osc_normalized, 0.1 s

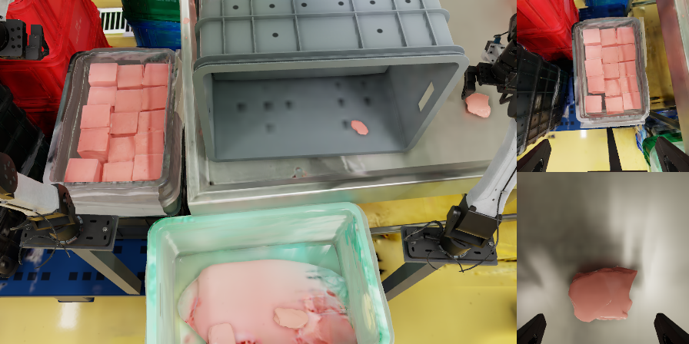R 377 -564 40, -2 1 -100, -10 -100 -1, 95. L 270 486 277, 48 1 -88, 1 -100 -1, 95. Camera -317 7 938, 45 0 -89, 3 -100 2

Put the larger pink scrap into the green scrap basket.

[0.000, -0.001, -0.019, 0.000, 0.000, 0.000, -1.00, 0.000, 0.000, 0.000, 0.000, 0.000, 0.000, -1.00]
